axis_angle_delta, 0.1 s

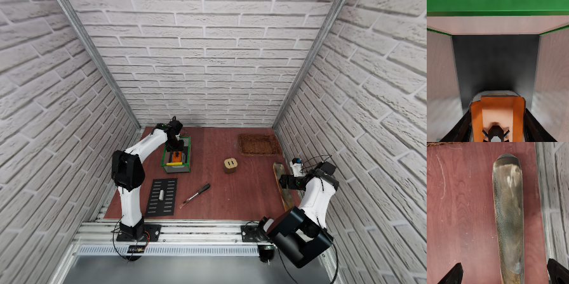R 218 -468 142, 42 -2 -91, -6 -100 0, 95. L 444 174 98, 21 0 -98, 6 -100 1, 56. Camera -52 -55 810, 62 -1 -78, 0 -100 1

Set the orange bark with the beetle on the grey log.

right position: 0.0 0.0 0.0; rotation: -0.68 -0.22 -0.70 0.1; gripper: 9.4
left position: 0.0 0.0 0.0; gripper: 8.6
